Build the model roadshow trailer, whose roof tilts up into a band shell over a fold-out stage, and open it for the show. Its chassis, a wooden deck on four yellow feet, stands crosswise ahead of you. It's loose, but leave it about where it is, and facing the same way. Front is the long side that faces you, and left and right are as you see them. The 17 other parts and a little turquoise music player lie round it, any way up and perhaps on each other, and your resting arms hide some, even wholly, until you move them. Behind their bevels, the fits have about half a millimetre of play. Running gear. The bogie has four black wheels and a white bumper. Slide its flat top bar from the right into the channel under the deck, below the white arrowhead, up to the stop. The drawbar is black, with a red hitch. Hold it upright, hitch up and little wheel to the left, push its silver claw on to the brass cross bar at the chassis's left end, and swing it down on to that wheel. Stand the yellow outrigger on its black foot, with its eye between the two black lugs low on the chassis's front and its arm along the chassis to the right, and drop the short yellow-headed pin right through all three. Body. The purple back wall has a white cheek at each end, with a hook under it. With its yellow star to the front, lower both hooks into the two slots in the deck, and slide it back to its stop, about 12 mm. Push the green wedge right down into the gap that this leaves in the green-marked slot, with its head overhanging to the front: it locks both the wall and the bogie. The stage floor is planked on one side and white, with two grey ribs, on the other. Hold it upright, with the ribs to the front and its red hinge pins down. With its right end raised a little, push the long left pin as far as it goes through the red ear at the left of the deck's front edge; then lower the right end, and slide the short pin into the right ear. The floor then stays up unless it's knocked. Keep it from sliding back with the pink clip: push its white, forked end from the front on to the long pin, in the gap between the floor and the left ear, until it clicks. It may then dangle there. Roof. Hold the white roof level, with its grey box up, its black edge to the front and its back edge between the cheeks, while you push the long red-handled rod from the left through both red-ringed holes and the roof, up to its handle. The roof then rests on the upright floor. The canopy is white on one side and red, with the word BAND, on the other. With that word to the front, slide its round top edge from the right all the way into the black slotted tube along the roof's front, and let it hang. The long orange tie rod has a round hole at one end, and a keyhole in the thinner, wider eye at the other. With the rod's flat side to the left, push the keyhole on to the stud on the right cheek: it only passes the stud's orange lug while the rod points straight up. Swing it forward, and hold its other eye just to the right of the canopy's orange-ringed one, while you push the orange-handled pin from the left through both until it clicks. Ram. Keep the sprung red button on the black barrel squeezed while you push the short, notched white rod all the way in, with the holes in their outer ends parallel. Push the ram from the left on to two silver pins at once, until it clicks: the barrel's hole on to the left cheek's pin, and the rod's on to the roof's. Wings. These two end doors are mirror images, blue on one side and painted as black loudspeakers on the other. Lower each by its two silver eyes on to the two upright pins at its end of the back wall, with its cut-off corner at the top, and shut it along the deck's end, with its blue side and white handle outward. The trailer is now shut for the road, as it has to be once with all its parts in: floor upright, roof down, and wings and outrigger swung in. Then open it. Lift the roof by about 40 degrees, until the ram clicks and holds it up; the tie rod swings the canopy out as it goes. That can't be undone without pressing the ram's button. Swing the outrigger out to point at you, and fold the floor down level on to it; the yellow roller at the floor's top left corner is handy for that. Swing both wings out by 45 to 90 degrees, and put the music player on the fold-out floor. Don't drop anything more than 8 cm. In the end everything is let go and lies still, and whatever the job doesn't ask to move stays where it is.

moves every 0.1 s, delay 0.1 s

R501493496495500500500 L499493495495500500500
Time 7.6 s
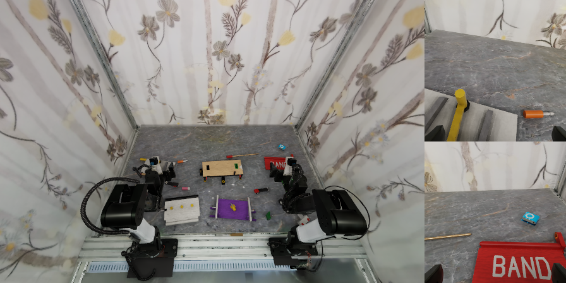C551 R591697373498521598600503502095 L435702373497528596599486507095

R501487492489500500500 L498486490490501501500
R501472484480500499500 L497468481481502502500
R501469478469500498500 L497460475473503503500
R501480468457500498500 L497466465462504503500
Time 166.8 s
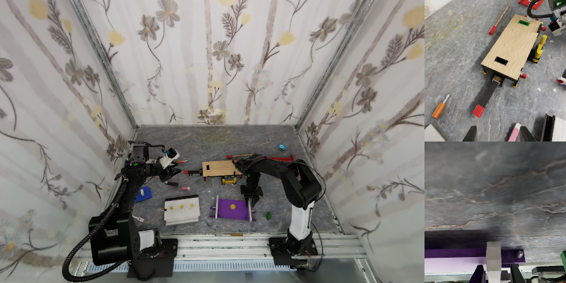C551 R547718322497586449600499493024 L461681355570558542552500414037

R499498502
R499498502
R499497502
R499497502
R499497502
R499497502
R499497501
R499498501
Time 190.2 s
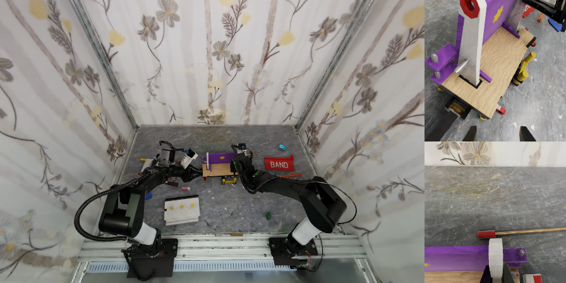C551 R534692379493550587600501507009 L484697358579556527552465422038

R499500508
R499500508500501500492
R499500509
R499500507
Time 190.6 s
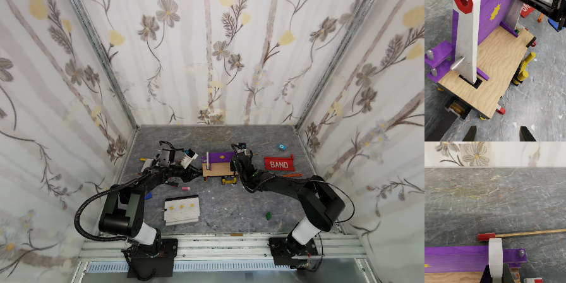C551 R534693381494549587600502506009 L484697358579556527552465422038

R499500507
R499500505
R499500504
R500500503
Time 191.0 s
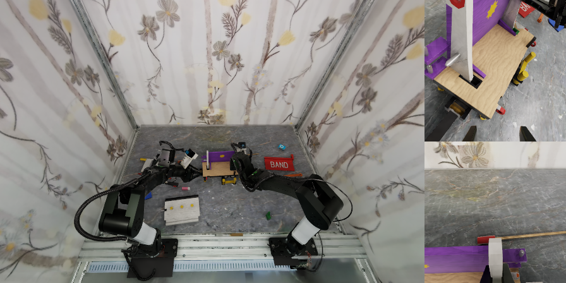C551 R534693382494549587600502505009 L484697358579556527552465422038

R500500503
R500500502
hold
hold
hold
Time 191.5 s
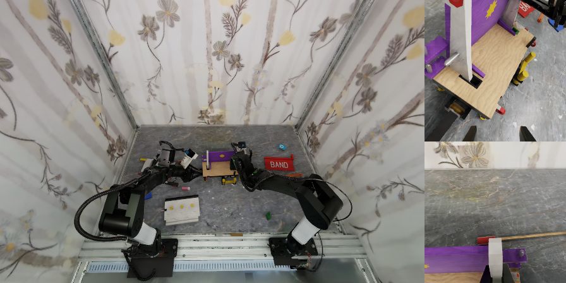C551 R534693382494549587600502505009 L484697358579556527552465422038

hold
hold
hold
hold
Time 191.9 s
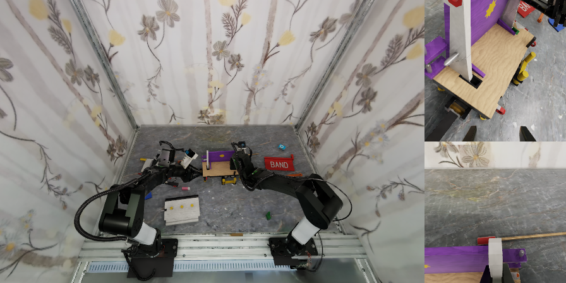C551 R534693382494549587600502506009 L484697358579556527552465422038

hold
R500500500500501499524
R500500500500501499524
R499499497500500500518
R501497493
R502495488
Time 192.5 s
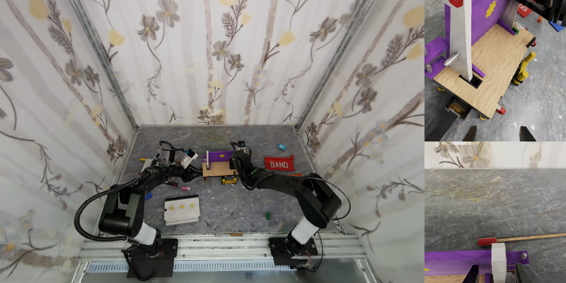C551 R533693383494549587600502506032 L484697358579556527552465422038

R503492484
R504491481
R506491482
R509494484
R510497484
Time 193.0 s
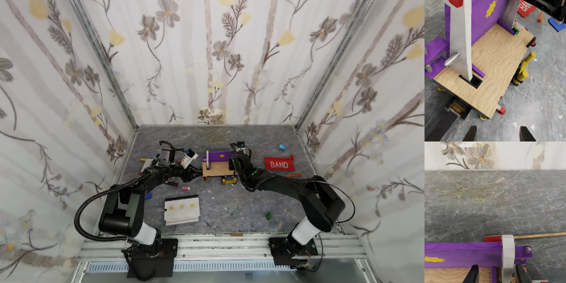C551 R531690380492549587600503508032 L484697358579556527552465422038

R510497483
R510496483
R510495484
R510497487
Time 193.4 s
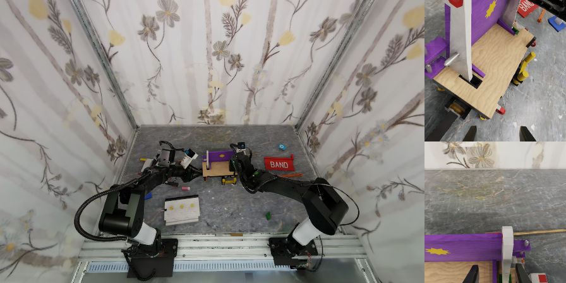C551 R532688377491549587600503508032 L484697358579556527552465422038

R510500489
R510501491
R510501491
R510501491
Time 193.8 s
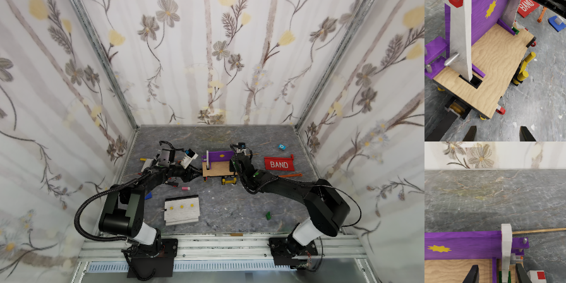C551 R532688377492549587600503508032 L484697358579556527552465422038

R509500492
R509500492
R509499492
R509499492
R509499492
R509499492
R509499492
R507499493
R505500496
R503501498
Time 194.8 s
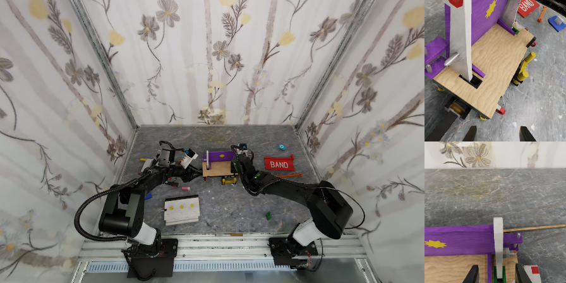C551 R533688375494549587600502506032 L484697358579556527552465422038

R502502499
R501501499
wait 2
R512503477492498499500 L486491499506500503500
R524504455485496497500 L471482497511501506500
R534505434478494496500 L455470494517502510500
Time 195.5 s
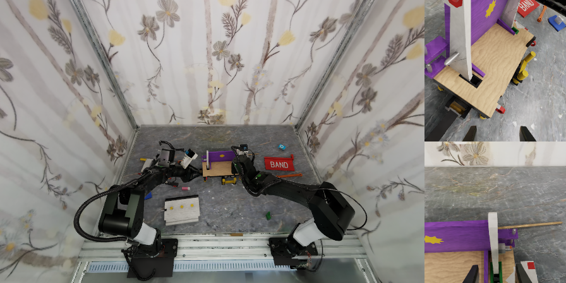C551 R537688370495553585600501506032 L481695358578556529553468421038

R536509424473492495500 L447464491521503513500
R538521418468491493500 L451465489521505514500
R541531414464491491500 L457468488520507513500
R543536411462491490494 L476481489512508509500
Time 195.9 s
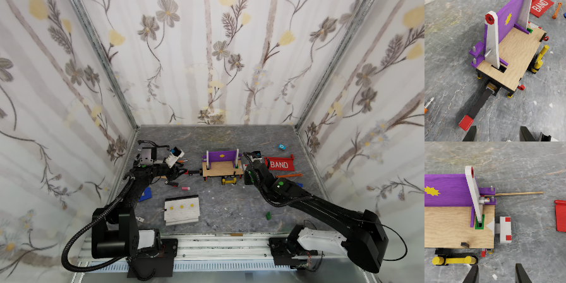C551 R547684352490566575599502511032 L465685358570557542557490419038

R544535409462491490494 L491491491506508505500
R544536408462491490500 L502497493502507502500
R545537408462491490500 L503497496501505500500
R538545423466492491500 L503495498502503499500
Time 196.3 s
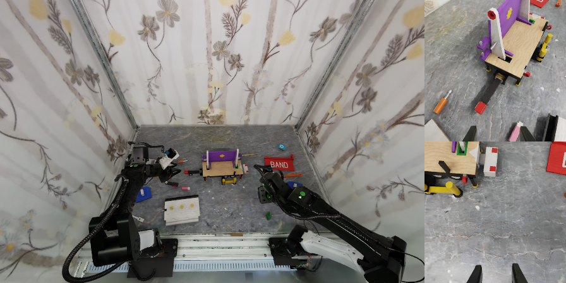C551 R561690325490587549598501520027 L460683355568559543554499416038

R531550438470493492500 L503494500502503499500
R519542461479495494500 L503494500501503499500
R508530479486496497500 L503494500501502499500
R500514490493497499500 L503494500
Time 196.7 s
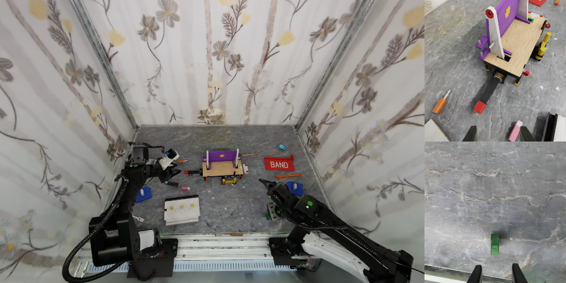C551 R569702312494595531597499523027 L460683355568559543554500416038

R497507495495497500500 L503494501502502498500
R497503497497497501500 L503494501502502498500
R497503498497498501500 L503494501502502498500
R497503497497497501500 L503494501
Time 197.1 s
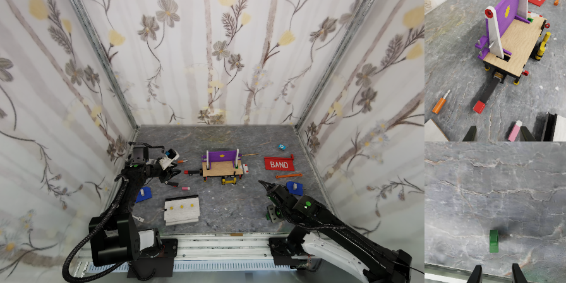C551 R569703311494596528597499523026 L460683355568559543554499416038

R498503497497498500500 L502494501
R498503497497498500500 L502494501
R498503497497498500500 L501495501
R498503497497498500500 L501496502
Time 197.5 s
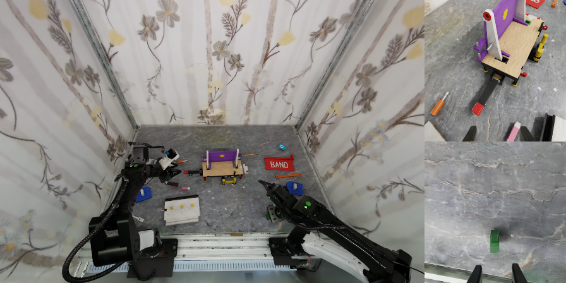C551 R569703311494596528597500524026 L461682355569558542553499415038

R498503497497498500500 L501496502
R499503497497498500500 L501496502
R499503497497498500500 L500496502
R498503497497498500500 L500496502
R498503497497498500500 L501496502
R498503497497498500500 L501496502
R499503497497498500500 L501496502
R499503497497498500500 L500496502
R498503497497498500500 L500496502
R498503497497498500500 L500496502
R498503497497498500500 L500496502
R499503497497498500500 L501496502
R499503497497498500500 L501496502
R498503497497498500500 L500496502
R498503497497498500500 L500496502
R498503497497498500500 L500496502
R498509499497498500500 L500496502
R498514500497499500500 L500496502
R497519501497499500500 L500497502
